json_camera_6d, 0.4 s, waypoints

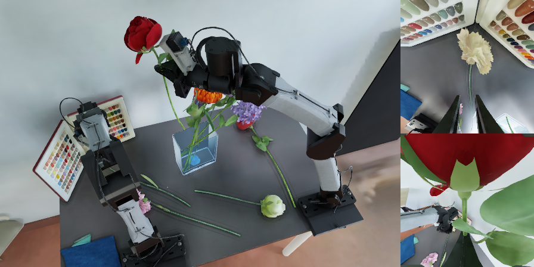R -102 -161 723, -91 -24 34, 37 -82 43, 0. L -327 92 1022, -11 54 83, 45 -72 53, 27. Camera 1001, 0 -57 -82
{"right": {"position": [-0.102, -0.161, 0.723], "rotation": [-0.174, -0.521, -0.836, 0.373, -0.820, 0.434], "gripper": 0.000}, "left": {"position": [-0.327, 0.092, 1.022], "rotation": [-0.885, -0.435, 0.164, 0.451, -0.717, 0.531], "gripper": 0.027}}

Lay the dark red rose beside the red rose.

{"right": {"position": [-0.075, -0.163, 0.732], "rotation": [-0.234, -0.598, -0.767, 0.376, -0.783, 0.496], "gripper": 0.000}, "left": {"position": [-0.327, 0.092, 1.022], "rotation": [-0.885, -0.435, 0.164, 0.451, -0.717, 0.531], "gripper": 0.028}}
